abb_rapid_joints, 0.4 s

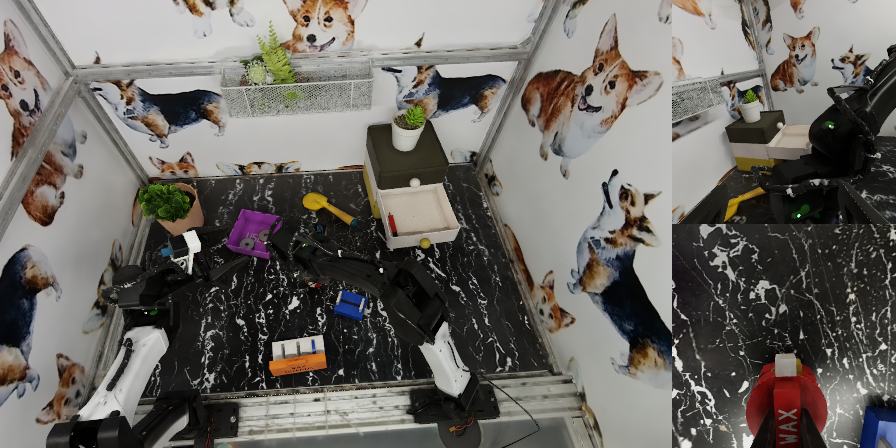R joints 48 122 99 -54 20 63, 339 12 70, 38 -6 -92, -26 -97 -5, 16. L joints 2 62 33 50 66 -10, 276 160 334, 41 -90 15, -89 -43 -17, 75. Camera -110 -26 954, 56 -3 -83, -6 -100 -1
T_ROB_R: MoveAbsJ [48.4,121.7,99.1,-54.2,19.7,63.1], vmax, fine, tool0;
T_ROB_R: g_MoveTo 15.7;
T_ROB_L: MoveAbsJ [1.6,61.8,33.2,49.9,66.1,-9.6], vmax, fine, tool0;
T_ROB_L: g_MoveTo 75.4;

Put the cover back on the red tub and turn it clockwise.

T_ROB_R: MoveAbsJ [49.1,123.3,98.4,-55.4,22.0,63.3], vmax, fine, tool0;
T_ROB_R: g_MoveTo 0.0;
T_ROB_L: MoveAbsJ [1.6,61.8,33.2,49.6,66.1,-9.6], vmax, fine, tool0;
T_ROB_L: g_MoveTo 76.0;
